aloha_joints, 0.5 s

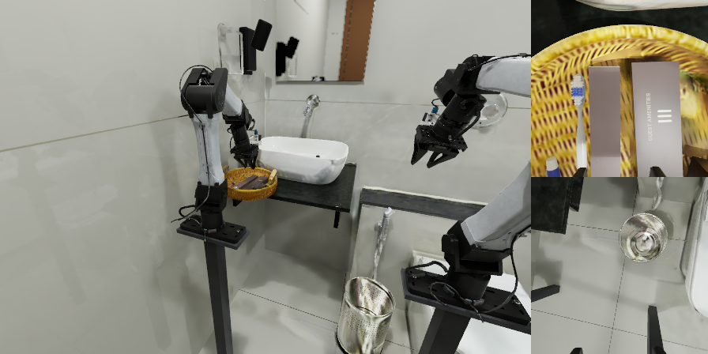R joints 14 63 70 -72 -7 8, 228 -231 225, 37 22 -90, 17 -97 -17, 39. L joints 11 90 61 -42 7 17, 343 353 97, 36 -5 -93, -14 -99 0, 37. Camera -502 -73 429, 86 36 -38, 39 -92 0
[0.188, 1.563, 1.072, -0.730, 0.120, 0.300, 0.39, 0.246, 1.108, 1.214, -1.249, -0.122, 0.132, 0.42]

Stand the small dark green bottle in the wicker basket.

[-0.040, 1.713, 1.494, -0.907, 0.083, 0.134, 0.47, 0.246, 1.108, 1.214, -1.249, -0.122, 0.132, 0.42]
